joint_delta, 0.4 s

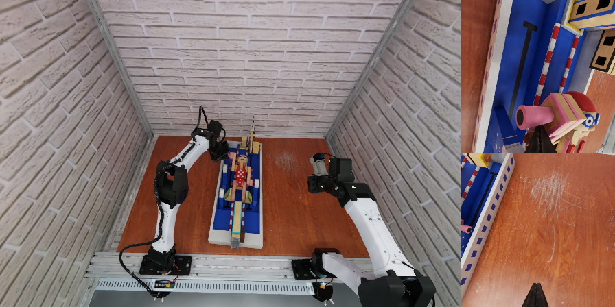R joints -4 61 57 -46 -6 -7, 296 -286 212, 63 11 -77, 17 -98 0, 0. L joints -20 126 115 -54 21 -40, 472 70 132, 23 -47 -85, 20 -84 51, 0. Camera -118 50 890, 63 1 -78, 2 -100 1

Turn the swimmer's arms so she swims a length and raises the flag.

L535543469627635505500
